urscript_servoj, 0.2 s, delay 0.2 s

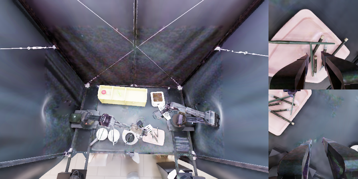R joints -19 -37 39 17 73 -51, 11 -242 217, -18 31 -93, 86 51 0, 16. L joints -13 48 -37 14 56 -147, -114 -166 57, 11 -41 -91, 58 -71 39, 20. Camera -216 3 1248, 44 -1 -90, 2 -100 2
servoj([-0.3254, -0.6485, 0.6815, 0.2916, 1.2785, -0.8937]) # right
rq_move(188) # right
servoj([-0.2273, 0.8425, -0.6392, 0.2451, 0.9800, -2.5635]) # left
rq_move(171) # left

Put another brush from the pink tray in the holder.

rq_move(185) # right
servoj([-0.2376, 0.8505, -0.6384, 0.2610, 0.9670, -2.5784]) # left
rq_move(169) # left
